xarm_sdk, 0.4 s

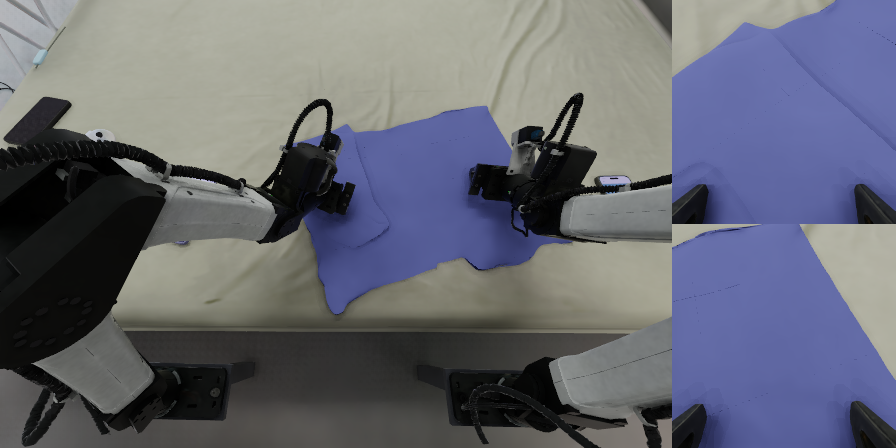R 439 -352 22, 78 -6 -62, -8 -100 0, 94. L 413 25 21, 70 -33 -63, -42 -91 0, 94. Camera 72 7 531, 42 0 -91, 2 -100 0
right.set_servo_cartesian([438.5, -352.1, 22.2, -179.7, -51.8, -4.9])
right.set_gripper_position(850)
left.set_servo_cartesian([413.2, 24.7, 20.8, 180.0, -50.9, -25.0])
left.set_gripper_position(850)

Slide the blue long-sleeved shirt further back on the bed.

right.set_servo_cartesian([451.7, -350.0, 9.8, -179.8, -48.8, -4.4])
left.set_servo_cartesian([428.4, 26.1, 10.0, 180.3, -49.6, -25.2])
